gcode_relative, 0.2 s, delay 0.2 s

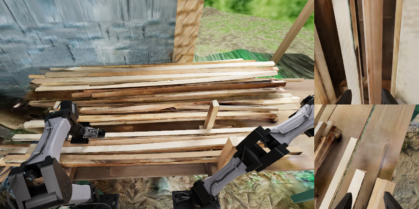R 213 -703 246, 21 -53 -82, -93 -37 1, 45. L 268 280 133, 23 -7 -97, -97 6 -23, 41. Camera -122 -49 807, 66 -3 -75, -4 -100 0

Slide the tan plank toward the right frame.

T1 G91 G1 X0.0 Y0.0 Z0.0 A0.0 B0.0 C0.0 S44.8
T2 G91 G1 X0.1 Y0.1 Z-15.0 A-1.1 B3.2 C0.0 S36.3
